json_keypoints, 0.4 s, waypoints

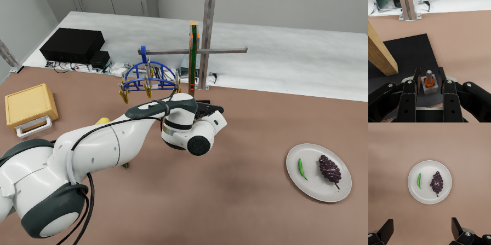R 549 -521 465, -2 -1 -100, 18 -98 0, 88. L 713 -39 84, 79 -7 -61, -9 -100 0, 30. Camera 147 -15 839, 56 9 -82, 15 -99 0
{"right": {"points": [551.5, -520.7, 584.8, 539.1, -468.1, 464.7, 558.2, -574.8, 464.9]}, "left": {"points": [618.7, -30.6, 157.4, 710.7, -64.3, 83.7, 715.4, -14.2, 83.8]}}

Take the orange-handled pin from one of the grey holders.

{"left": {"points": [620.7, -29.6, 156.8, 710.0, -63.6, 79.8, 714.9, -13.0, 79.9]}}
